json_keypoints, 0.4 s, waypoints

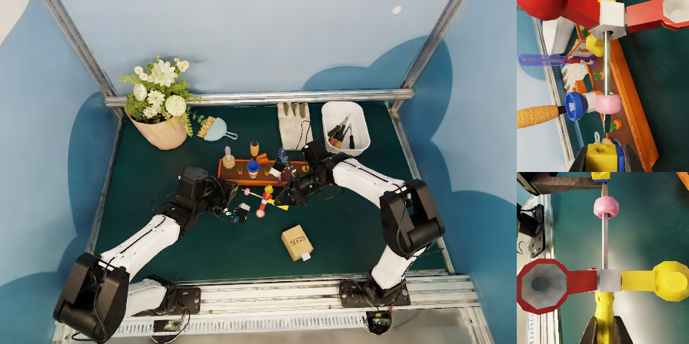R 266 -36 121, -21 78 -59, 78 -24 -58, 15. L 307 102 141, 56 -62 -55, -46 32 -83, 26. Camera -88 44 935, 49 -2 -87, -3 -100 1
{"right": {"points": [291.6, -129.5, 192.2, 253.0, -32.1, 131.2, 280.0, -40.3, 110.9]}, "left": {"points": [239.6, 176.5, 206.5, 296.6, 109.1, 121.9, 317.5, 94.5, 160.2]}}

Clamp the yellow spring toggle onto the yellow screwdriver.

{"right": {"points": [291.6, -129.5, 192.2, 258.7, -33.8, 126.9, 274.3, -38.6, 115.2]}, "left": {"points": [238.6, 176.1, 199.7, 300.5, 104.1, 125.7, 310.0, 98.0, 142.2]}}
